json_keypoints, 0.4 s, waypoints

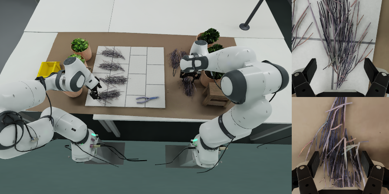R 426 -308 14, -13 1 -99, -8 -100 0, 72. L 278 318 48, -3 -21 -98, -99 -9 5, 87. Camera -239 -29 1036, 45 2 -89, 5 -100 0
{"right": {"points": [441.5, -309.2, 132.6, 429.3, -262.0, 13.7, 422.2, -353.6, 13.6]}, "left": {"points": [280.9, 343.9, 165.7, 224.3, 313.6, 51.1, 330.7, 323.1, 45.9]}}

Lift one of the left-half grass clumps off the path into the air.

{"right": {"points": [442.8, -309.4, 146.4, 430.6, -262.5, 27.5, 423.2, -353.4, 27.4]}, "left": {"points": [279.8, 342.7, 135.0, 221.3, 313.2, 21.1, 327.9, 322.3, 14.4]}}
